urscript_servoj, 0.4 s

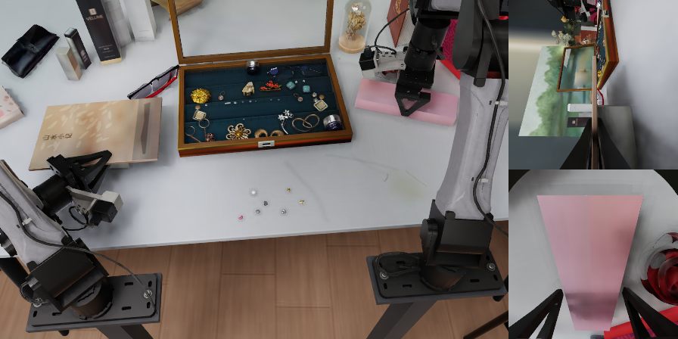R joints -9 122 90 -58 1 -78, 394 -339 29, -2 0 -100, 94 -35 -1, 88. L joints 40 119 9 82 83 116, 257 282 63, 71 -70 -7, -9 1 -100, 7. Camera -254 19 719, 57 -2 -82, -7 -100 -3
servoj([-0.1488, 2.1281, 1.5725, -1.0150, 0.0162, -1.3650]) # right
rq_move(12) # right
servoj([0.6958, 2.0793, 0.1565, 1.4248, 1.4523, 2.0282]) # left
rq_move(235) # left

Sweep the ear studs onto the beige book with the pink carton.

servoj([-0.1488, 2.1281, 1.5715, -1.0150, 0.0162, -1.3650]) # right
rq_move(40) # right
servoj([0.6381, 1.6210, 0.1626, 1.1667, 1.3936, 1.9201]) # left
rq_move(255) # left
